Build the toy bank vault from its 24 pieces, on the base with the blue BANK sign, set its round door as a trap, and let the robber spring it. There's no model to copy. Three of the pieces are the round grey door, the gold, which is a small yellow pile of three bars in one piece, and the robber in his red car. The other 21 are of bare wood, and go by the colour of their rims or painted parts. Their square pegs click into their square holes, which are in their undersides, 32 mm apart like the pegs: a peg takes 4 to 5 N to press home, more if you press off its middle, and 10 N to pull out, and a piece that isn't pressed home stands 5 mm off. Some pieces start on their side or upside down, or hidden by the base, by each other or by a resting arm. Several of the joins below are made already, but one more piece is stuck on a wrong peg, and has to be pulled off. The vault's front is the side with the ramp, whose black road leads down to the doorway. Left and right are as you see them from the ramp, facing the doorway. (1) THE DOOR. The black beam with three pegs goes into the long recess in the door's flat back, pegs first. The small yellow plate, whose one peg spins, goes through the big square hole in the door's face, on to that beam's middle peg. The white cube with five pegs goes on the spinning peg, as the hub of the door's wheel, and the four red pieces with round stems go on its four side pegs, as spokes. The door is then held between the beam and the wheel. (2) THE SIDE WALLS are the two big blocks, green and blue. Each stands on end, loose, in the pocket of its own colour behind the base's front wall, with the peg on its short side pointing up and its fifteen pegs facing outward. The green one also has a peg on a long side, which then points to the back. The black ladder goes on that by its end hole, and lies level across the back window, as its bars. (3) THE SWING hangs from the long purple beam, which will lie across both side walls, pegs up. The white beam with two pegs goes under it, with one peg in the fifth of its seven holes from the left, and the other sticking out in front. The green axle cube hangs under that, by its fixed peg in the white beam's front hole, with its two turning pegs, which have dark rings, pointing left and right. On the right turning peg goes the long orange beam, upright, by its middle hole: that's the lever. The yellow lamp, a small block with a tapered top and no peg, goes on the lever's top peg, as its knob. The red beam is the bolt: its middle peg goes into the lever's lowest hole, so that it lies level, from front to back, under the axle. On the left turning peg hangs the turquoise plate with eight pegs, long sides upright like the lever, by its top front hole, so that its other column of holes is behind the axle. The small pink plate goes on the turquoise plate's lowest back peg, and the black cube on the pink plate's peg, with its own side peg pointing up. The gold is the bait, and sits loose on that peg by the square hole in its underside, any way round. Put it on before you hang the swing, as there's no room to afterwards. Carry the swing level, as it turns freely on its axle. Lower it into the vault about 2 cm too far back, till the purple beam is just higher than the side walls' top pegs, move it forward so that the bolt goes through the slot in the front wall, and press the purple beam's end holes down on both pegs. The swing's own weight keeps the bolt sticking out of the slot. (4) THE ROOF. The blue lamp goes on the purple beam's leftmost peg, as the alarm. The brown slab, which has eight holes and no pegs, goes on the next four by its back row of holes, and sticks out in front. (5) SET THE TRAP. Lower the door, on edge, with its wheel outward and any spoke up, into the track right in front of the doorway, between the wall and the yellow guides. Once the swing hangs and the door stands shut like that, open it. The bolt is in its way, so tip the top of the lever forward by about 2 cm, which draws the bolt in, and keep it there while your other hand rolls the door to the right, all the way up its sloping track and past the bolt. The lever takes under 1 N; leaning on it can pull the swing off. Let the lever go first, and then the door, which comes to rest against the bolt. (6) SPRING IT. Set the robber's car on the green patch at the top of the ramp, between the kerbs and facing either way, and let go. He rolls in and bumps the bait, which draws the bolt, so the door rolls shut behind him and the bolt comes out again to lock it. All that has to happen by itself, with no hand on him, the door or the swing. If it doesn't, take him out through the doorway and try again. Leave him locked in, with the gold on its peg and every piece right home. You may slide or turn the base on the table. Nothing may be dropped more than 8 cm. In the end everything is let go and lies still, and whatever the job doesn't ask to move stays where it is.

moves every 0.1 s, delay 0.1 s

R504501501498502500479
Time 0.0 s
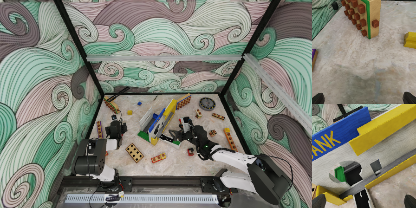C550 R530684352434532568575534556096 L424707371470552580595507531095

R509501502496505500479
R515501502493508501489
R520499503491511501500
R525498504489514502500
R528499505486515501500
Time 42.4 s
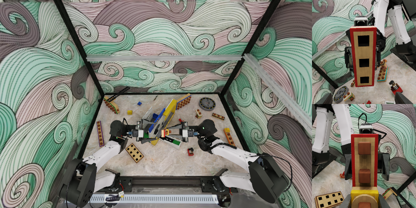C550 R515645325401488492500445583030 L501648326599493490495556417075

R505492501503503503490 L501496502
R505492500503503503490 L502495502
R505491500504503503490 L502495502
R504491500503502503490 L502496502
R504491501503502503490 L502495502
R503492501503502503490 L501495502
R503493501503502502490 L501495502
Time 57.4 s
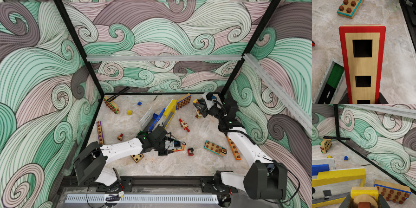C550 R563646376433516573572489568030 L526695320570571505496511401030

R532499513491515498490 L492515496495495516490
R535502511489516498490 L488516496494494518490
R528499509492513498490 L492512497496495515490
R533501507491515498490 L489512496495495517490
R536503506489516498490 L484513494495494519490
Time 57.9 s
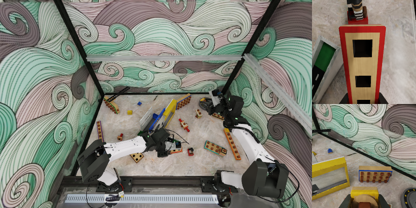C550 R576649381449528581584496554030 L521700318554584504502504400030

R529500505492513498490 L488510496496495515490
R534500503491514498490 L485510494496495517490
R536503499489515498490 L482510494496495519490
R529500499492512498490 L488507495497496515490
R533500497491514497490 L485507495497496516490
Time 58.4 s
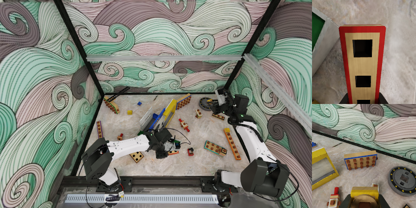C550 R589652381465541584592500538030 L515704317536593502509499400030

R535502494489515497490 L481507493497496518490
R527499495492512498490 L487505495498497514490
R530500493491512498490 L486504495498497515490
R530502490490513498490 L484505495498497515490
R533500487489514497490 L484505495498497516490
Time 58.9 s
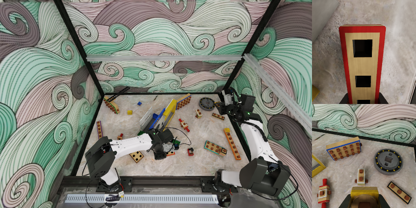C550 R602655378481555582598503521030 L508706315518598500516497401030

R534500485489514497490 L483506494498498516490
R529500484490512497490 L485509494499498515490
R525501485490511498490 L488511495499499513490
R516499490493507498490 L493509497500500509490
R514497491495506498490 L497510499500501506490
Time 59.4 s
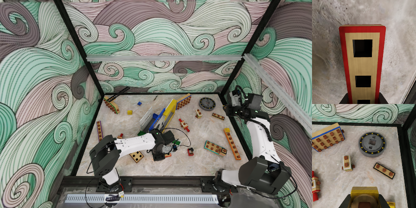C550 R613657372495566575600502504030 L502709313504600498521497402030

R512496492496505498490 L499510499501501504490
R512495493497505498490 L500512499500502504490
R508492497499503498490 L499513498500502503490
R505492500 L499514497500502503490
R503491501 L499514497500502503490
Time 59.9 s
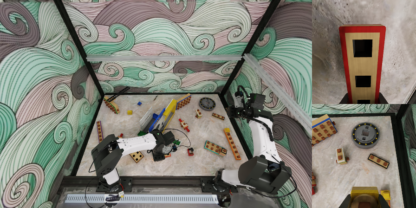C550 R617659369499571571600502499030 L502710314503600498521498402030

R502490502502500498490 L500513498500502503490
R502490503503500498490 L501512498500502503490
R502489503503500498490 L500512498500502503490
R502489504503500498490 L499512498500502503490
R502489504503500498490 L499513497500502503490
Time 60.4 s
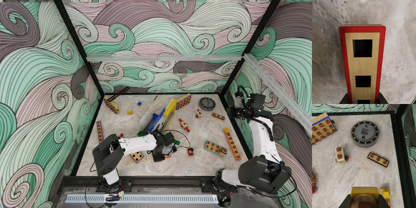C550 R617659368499571570600502499030 L502713314504600498521498402030

R502489504503500498490 L499511498500502503490
R501489504503500498490 L499509498500502503490
R501489504503500498490 L500507498500502503490
R501490503503500498490 L499507497500502503490
R501492503 L499507497500502504490
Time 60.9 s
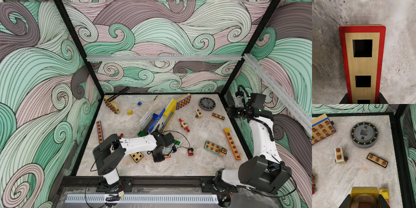C550 R617658369500571570600501498030 L502714314504600498521498402030

R501493503 L498507497500502504490
R500492503 L498507497500502504490
R500493503 L499507497500502504490
R500493503 L499506497500502503490
R500492503 L499506497500502503490
R501493503 L499506497500502503490
R501492503 L498506497500502503490
R500493503 L498506497499502503490
R500492503 L498506497499502503490
R500493503 L499505497499502503490
R500493503 L499505498500502503490
R500493503 L499504498500502503490
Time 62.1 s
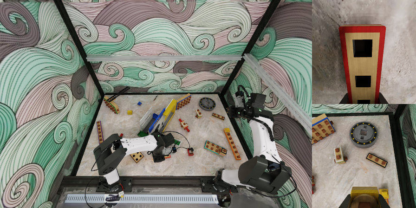C550 R617658369501571570600501498030 L502715314503600498521498402030

R500492503 L499504498
R500493503 L499503498
R500492503 L499503498
R500493503 L499503498
R500493503 L499503498
R500492503 L499503498
R500492503 L499503498
R500493503 L500501500
R500493503
R500493503 L501500500500500500523
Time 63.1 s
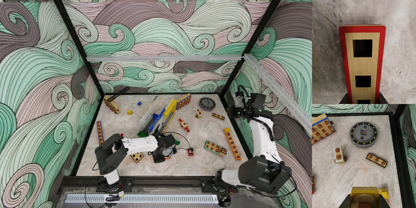C550 R617658369501571570600501498030 L502716313501600499520499402030

R500492503 L501500501500500500523
R500492503 L501500501500500500521
R501493503
R501493502
R501493502
R500493503
R500493503
R500493503
R500493503 L501499501
R500493502 L501499501
R501493502 L501499501
R501494502 L501499501
R501494502 L501499501
R500494502 L501499501
R500494502
R500494502
R500494502
R500494502
R494500500500497499490 L500493500
R487507497498495498490 L501486500
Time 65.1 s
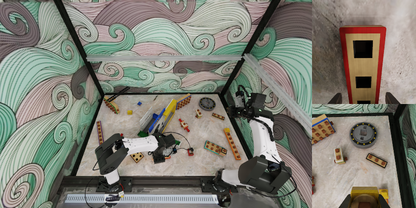C550 R617658369501571571600501498030 L502716313501600499520499402052

R479518492495491498490 L500476500
R473528487492489497490 L498469498
R470536482490488497490 L496467497
R469537480489487497490 L494467496
R473532481490489497490 L493472496
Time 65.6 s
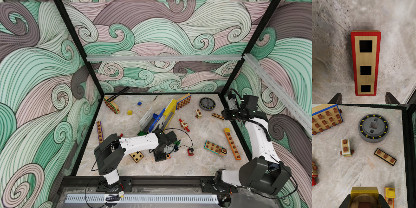C550 R608666366494576565599498512030 L504707314502600499520499402052

R474532481490489497490 L493476495
R472534479490488496490 L493477495
R470536478489487496490 L494477496
R469537478489487496490 L495482496
R470536478489487496490 L495487497
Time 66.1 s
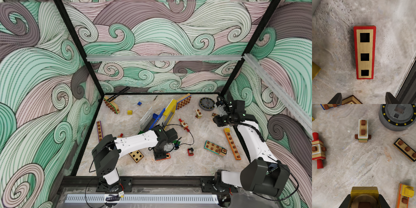C550 R597678361488583554596496528030 L504700314501600499520498402052

R472536478489487496490 L495492496
R472536478489487496490 L496493497
R472536479489487496490 L497493498
R474535481490489496490 L498493498
R475537481489489496490 L498493498
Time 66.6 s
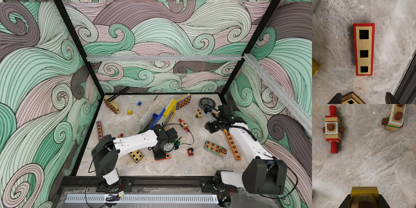C550 R584689355483589542589495545030 L503700314500600498520498402052

R475539481489489496490 L498493498
R481533484490491497490 L498493498
R482534484490491497490 L498493498
R482534484491491497490 L498494498
R481538482491491496490 L499496499
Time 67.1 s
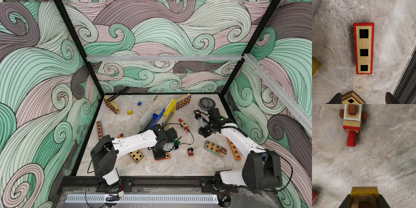C550 R576700352482593531582497557030 L503698314501600499520499402052

R483537482491492497490
R490527487493495497490
R495524490495497498490
R498523491496498499490
R499522489496499499490
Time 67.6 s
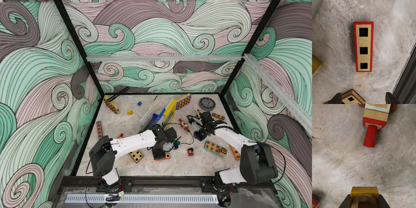C550 R571708349482595526578498563030 L502698313501600499520499402052

R499521489495499499490
R499519490496499499490
R500517490496499499490
R500517489495500499490
R500515489495500499490
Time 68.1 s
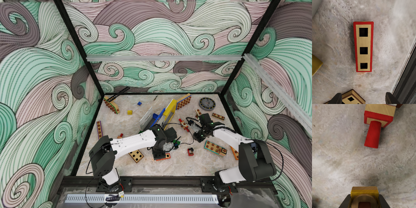C550 R571712349482595526578497563030 L502698313501600499520499402052

R500516489495499499490
R501516488495499499490
R501516488495500499490
R501516488495500499490
R501516488495500499490
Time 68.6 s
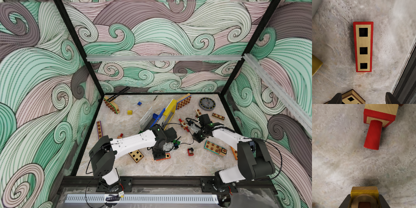C550 R571714350482595526577497563030 L502698313501600499520499402052

R501516488495500499490
R501514487495500499490
R501513487495500499490
R501511487495500499490
R501511487495500499490
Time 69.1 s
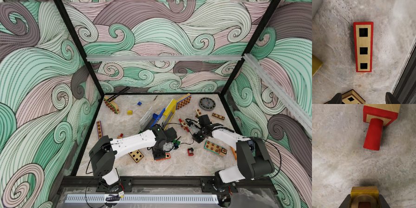C550 R571715350482595526577497563030 L502698313501600499520499402052

R501511487494499499490
R501511487494499499490
R501511487494500499490
R501510487495500499490
R500509487495500499490
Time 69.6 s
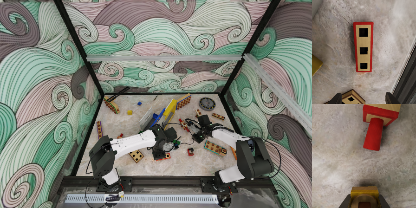C550 R571716350482595526577497563030 L502698313501600499520499402052

R501510487495500499490
R501510487495499499490
R501510487495499499490
R501510487495500499490
R501510487495500499490
R501510486494500499490
R501510486494500499490
R501510486494500499490
R501510486494500499490
R501510486494500499490
R501509487495499499490
R501507489496500500490
R501504493
R500502496
R500501497498500500524
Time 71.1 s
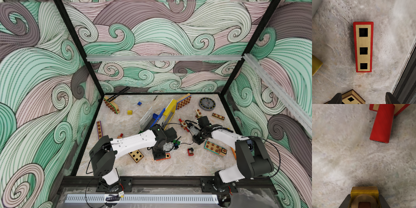C550 R571718347483596523577498564030 L502698313501600499520499402052

R500500498499500500524
R500500498499500500522
hold
hold
hold
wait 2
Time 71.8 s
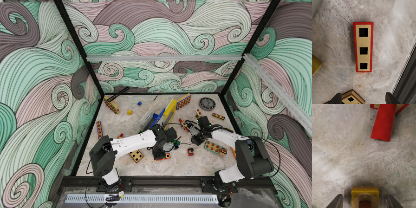C550 R571718347483596522577499564053 L502698313501600499520499402052

hold
hold
hold
hold
R502492499 L500500501500500497522
R504485498 L501500502501499495522
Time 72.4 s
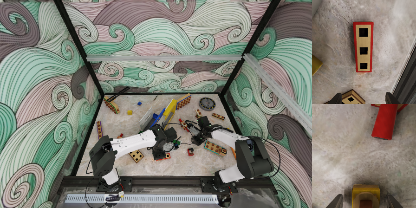C550 R571718346483596521577499564053 L502698313501600499520499402062

R507473496 L502499503501499491512
R508462497 L502499502502499488500
R518459497501504499522 L503496501502500485500
R527462496498506497522 L506494502502500484500
R525474494496506497512 L507495503502500486500
